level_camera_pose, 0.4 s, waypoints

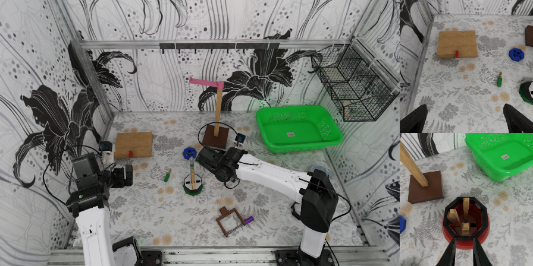R 135 735 467, 34 64 69, 89 2 -46, 22. L -292 678 387, 0 67 74, 100 0 0, 91. Camera 919, 0 78 63, 100 0 0
R534684367534564569589502454022 L427670347500567574600500500091

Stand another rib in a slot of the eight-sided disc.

R536690372533565569590501456023 L427670347500567574600500501091
